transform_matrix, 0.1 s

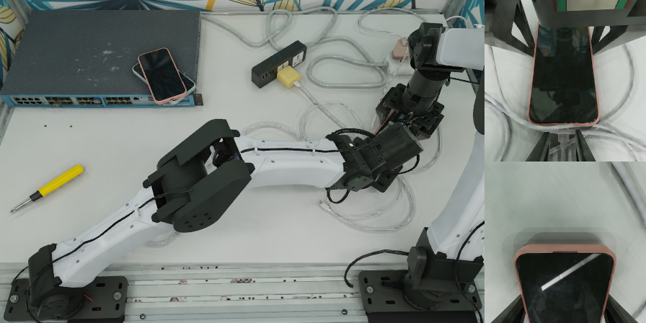R 348 -357 19, 3 -5 -100, -65 -76 1, 74. L 266 -285 23, 54 -47 -70, -66 -75 -1, 24. Camera -141 2 714, 51 -1 -86, -2 -100 -1
right matrix: 0.761 -0.647 0.033 0.348 -0.646 -0.762 -0.048 -0.357 0.056 0.015 -0.998 0.019; gripper: 0.074
left matrix: 0.519 -0.664 0.538 0.266 -0.472 -0.748 -0.467 -0.285 0.712 -0.012 -0.702 0.023; gripper: 0.024

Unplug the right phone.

right matrix: 0.756 -0.654 0.040 0.350 -0.653 -0.757 -0.040 -0.356 0.057 0.004 -0.998 0.022; gripper: 0.063
left matrix: 0.519 -0.662 0.542 0.267 -0.469 -0.750 -0.467 -0.284 0.715 -0.012 -0.699 0.020
